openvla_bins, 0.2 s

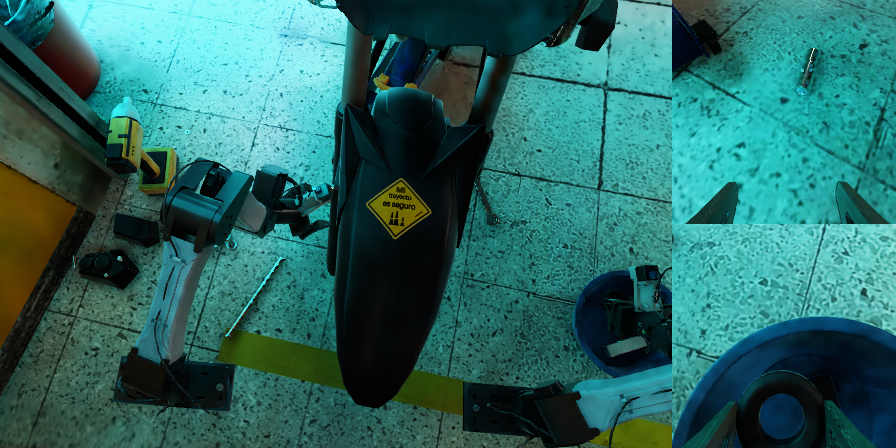R 611 170 1020, -2 -27 96, 100 -5 1, 59. L -32 -30 1141, 73 -2 69, 30 91 -30, 70. Camera 1165, -3 -28 -96

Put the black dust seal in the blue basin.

128 130 131 127 127 128 51 128 128 128 128 128 128 193
